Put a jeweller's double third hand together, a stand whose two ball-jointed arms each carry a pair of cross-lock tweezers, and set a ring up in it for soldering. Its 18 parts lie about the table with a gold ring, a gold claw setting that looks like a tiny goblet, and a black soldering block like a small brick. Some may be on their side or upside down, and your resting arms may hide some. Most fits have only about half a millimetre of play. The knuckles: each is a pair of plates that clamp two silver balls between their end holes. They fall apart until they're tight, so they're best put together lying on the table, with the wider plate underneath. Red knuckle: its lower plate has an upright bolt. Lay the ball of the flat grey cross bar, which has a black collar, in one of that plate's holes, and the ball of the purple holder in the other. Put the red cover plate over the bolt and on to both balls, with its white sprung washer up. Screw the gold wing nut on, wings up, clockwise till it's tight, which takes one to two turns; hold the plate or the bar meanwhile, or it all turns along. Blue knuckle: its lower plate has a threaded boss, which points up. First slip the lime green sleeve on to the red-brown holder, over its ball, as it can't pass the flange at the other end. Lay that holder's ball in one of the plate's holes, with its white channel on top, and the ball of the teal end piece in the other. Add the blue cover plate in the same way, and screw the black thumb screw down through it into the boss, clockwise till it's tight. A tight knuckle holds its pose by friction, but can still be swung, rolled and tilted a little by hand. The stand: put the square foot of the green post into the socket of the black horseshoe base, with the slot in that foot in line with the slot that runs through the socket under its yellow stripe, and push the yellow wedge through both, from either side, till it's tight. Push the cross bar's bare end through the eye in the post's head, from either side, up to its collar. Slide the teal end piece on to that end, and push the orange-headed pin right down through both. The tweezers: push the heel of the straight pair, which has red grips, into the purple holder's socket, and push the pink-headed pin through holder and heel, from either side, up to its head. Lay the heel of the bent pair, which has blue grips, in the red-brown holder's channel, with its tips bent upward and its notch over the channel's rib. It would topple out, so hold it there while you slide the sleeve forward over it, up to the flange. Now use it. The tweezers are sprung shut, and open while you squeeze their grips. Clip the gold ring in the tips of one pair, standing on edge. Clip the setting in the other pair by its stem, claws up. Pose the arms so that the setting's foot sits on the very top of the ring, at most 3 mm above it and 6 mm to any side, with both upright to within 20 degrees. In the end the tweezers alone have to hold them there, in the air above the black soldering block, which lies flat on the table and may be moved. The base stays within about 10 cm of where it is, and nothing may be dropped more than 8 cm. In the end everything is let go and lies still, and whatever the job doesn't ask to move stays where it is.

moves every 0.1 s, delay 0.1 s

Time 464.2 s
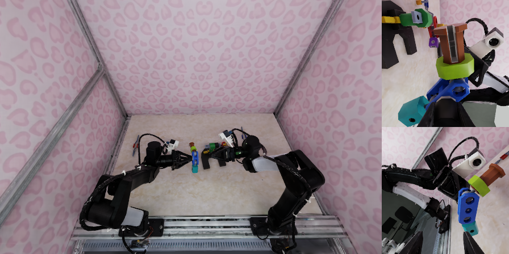C549 R523667352401498487490576564046 L500674353597517520517402498025

R500502501 L514478490501505489490
L513478490501505489490
L513478491502504490490
L511479492503504491490
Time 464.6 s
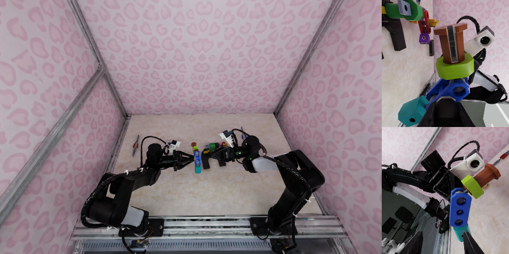C549 R523667352401498487490576564046 L502672351598510518510401503025

L509480494505503492490
L507483496506503494490
L506486496506503495490
L505486496506503496490
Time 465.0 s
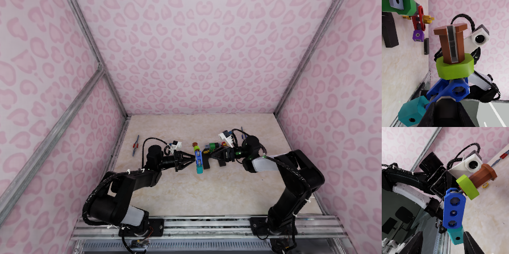C549 R523667352401499487490577564046 L504670351598506517505400505025

L505488496507503497490
L505488496507503497490
L504489496506503497490
L503491497505502498490
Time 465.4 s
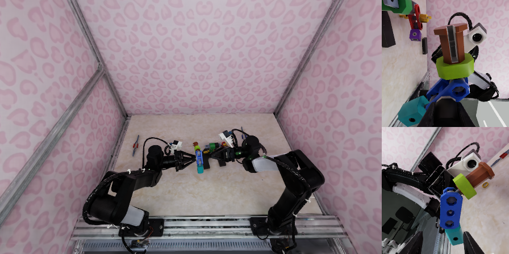C549 R523667352401499487490577563046 L504669350598505517504400504025

L502493498504501498490
L501495499503501499490
L500497499
hold
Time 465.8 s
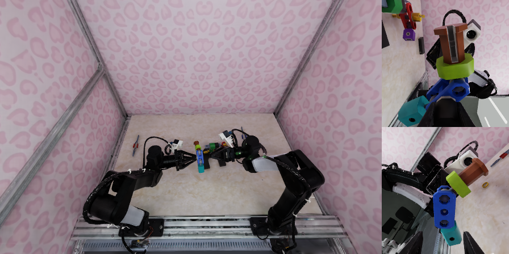C549 R523667352401499487490577563046 L505667350599502515502400500025

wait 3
R491499499
R484499497
R481499497
R481497500
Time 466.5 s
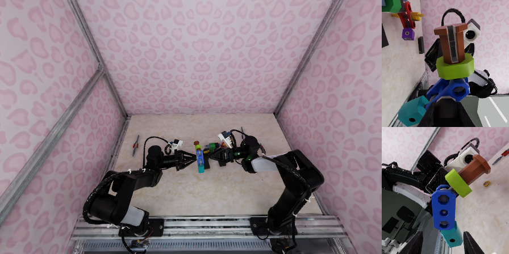C549 R521668351401499485490578562046 L505667349599502515502400500025

R484496504503502500500
R486494506503503500500
R486493506504503501500
R487493505504502501500
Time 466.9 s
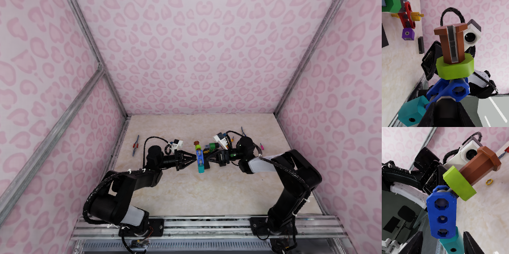C549 R517669349401500484490579561046 L505667349599502515502400500025

R487492505504502502500
R490492506504502502500
R492492505504502502500
R492491505504502502500
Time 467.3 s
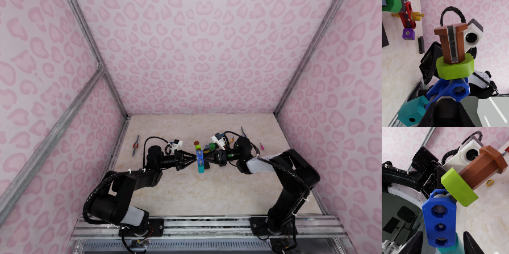C549 R514669349401500485491579561046 L505667349599502515502400500025

R493490505504502502500
R494491505504501502500
R496491505504501502500
R496491505504501502500
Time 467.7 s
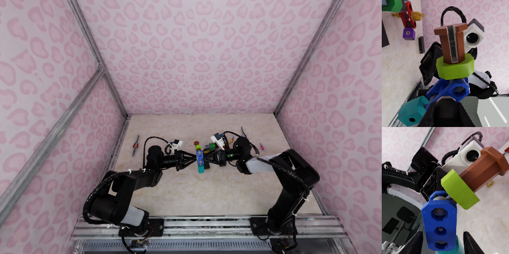C549 R513669349401500485491579561046 L505667349599502515502400501025

R496491505504501502500
R496491505504501502500
R497493504503501501500
R498496502
R499498501
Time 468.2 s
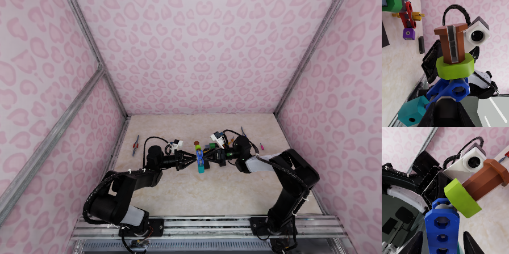C549 R512667350401500486491577563046 L505667349599502515502400500025

hold
hold
hold
hold
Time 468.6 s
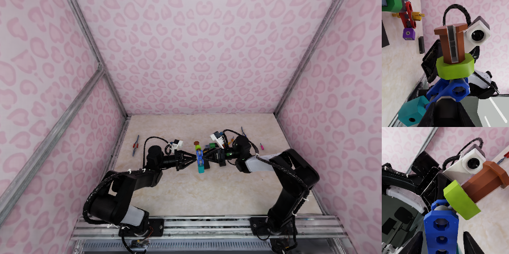C549 R512667351401500486491577563046 L505667349599502515502400500025

R500498499
R500498499
R500498499
R501498500
R501498500
R501498500501500501460
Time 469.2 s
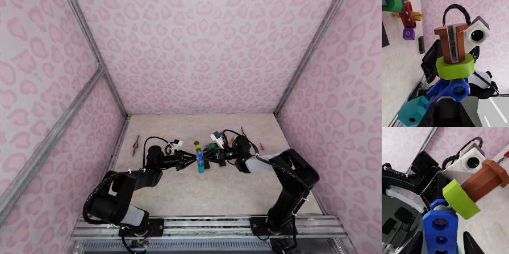C549 R512668351401500486491577563046 L505667349599502515502400500025

R501498500501500501460
R501498500501500501470
R501498500501500501470
R500498500501500501470
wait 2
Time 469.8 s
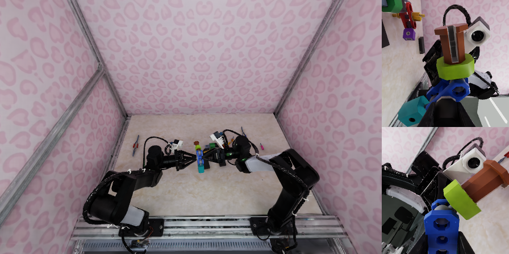C549 R512667351401500486491577563032 L505667350599502515502400500025

hold
hold
L500501500523500504490
L500501500546501508490
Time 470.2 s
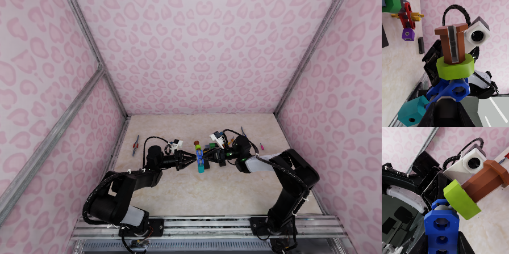C549 R512667351401499486491576564032 L505667349599502515502400498025

L500501500565501511490
L500502501576501513490
R500502501 L500502501580500514490
R500502501 L500502502583500514490
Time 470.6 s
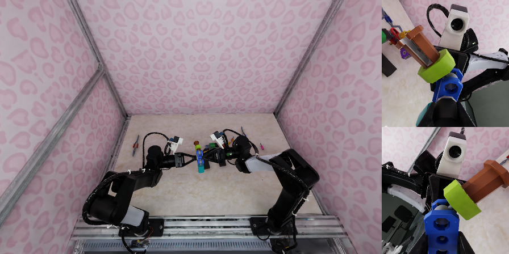C549 R512666350401499485489575565032 L505666349599502514509417445024

R500502501 L500502502584500514490
R500502501 L500502502585500514490
R500502501 L500502502585500515490
R500502501 L500502501586500515490
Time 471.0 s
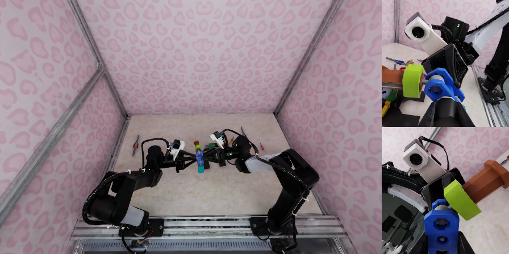C549 R512666350401499485489575565032 L505666349599502514514482403024

R500502501 L500502501586500515490
R501502501 L500502501585501515490
R501502501 L500502501561500511490
R501502501 L500502501538500507490
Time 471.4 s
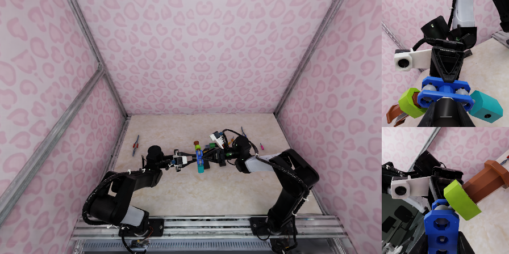C549 R512666350401499485489575565032 L505666349599502515511559420024

R501502501 L500502501519500504490
R501502500 L500502501510500502490
R501502500 L500502501505500501490
R501502500 L501502500503500501490
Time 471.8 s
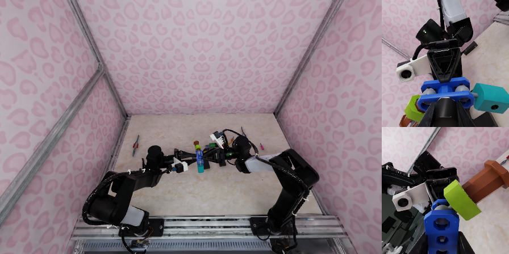C549 R512666350401499486490575565032 L505666349599502515509576435025

R501502500 L500502500
R501502500 L500502500
R501502500 L500502501
R501502500 L500502500
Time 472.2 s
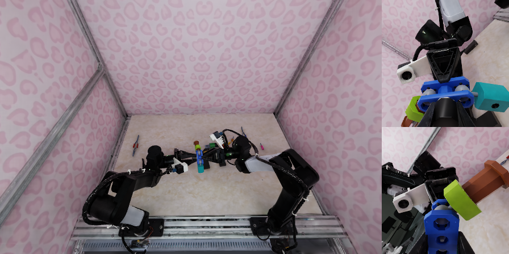C549 R512666350401499486490575565032 L505666349599502515508578438025

R501502500 L500502500
R501502500 L500502500
hold
L500502500510500502490
L500502500522501504490
L500502500521501504490
L500501500515501503490
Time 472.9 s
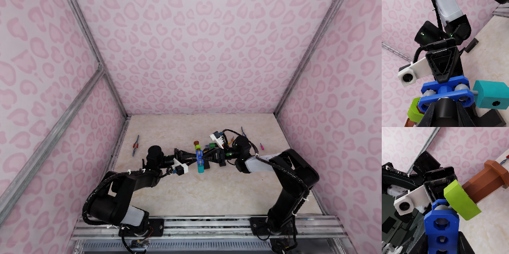C549 R512667350401499486490576564032 L505666349599502515507583445025

L501501500509501502490
L501501500505501501490
L501501500504501501490
L500501500503501501490
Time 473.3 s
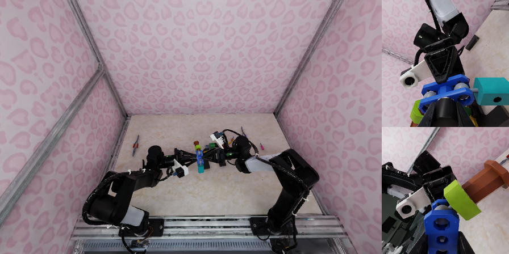C549 R512667350401499485490576564032 L505667349599502515506587452024

hold
hold
hold
hold
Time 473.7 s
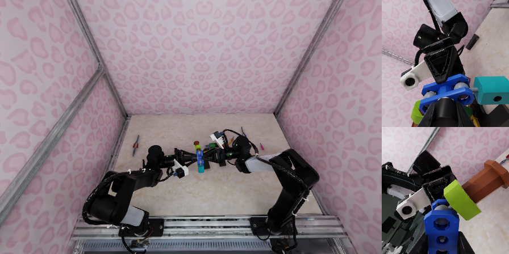C549 R512667350401499486490576565032 L505667349599502515505589454024

hold
L500501499500500500514
L500501499500500500512
L491501497499500500511
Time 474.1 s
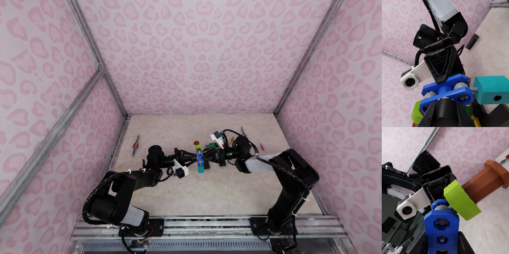C549 R512667351401500486491577563032 L505667349599502514505590456030

R497496497504499501490 L484501498496499500500
R496493496506499502490 L479501498495498500500
R497493497506499502490 L481501496495499499500
R497493496506499502490 L485501495495499499500
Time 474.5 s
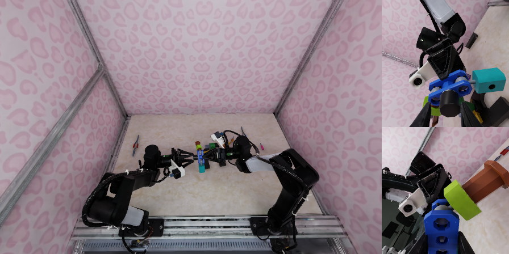C549 R513669352401501488493580560032 L501666349599502514504591459036

R497493497506499502490 L489503494494500499500
R498493498505499502490 L490502494493499500500
R500493499504500502490 L490501495494499500500
R500494500503500502490 L490502495493499500500
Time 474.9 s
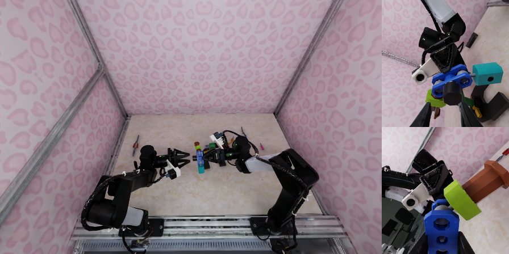C549 R512669351401500487492578562032 L497666349599501514504591460036

R500494500503500501490 L491506496492499500500
R500495500 L494507497491499500500
R500496500 L497506497491499499500
R500497501 L499505497492498499500
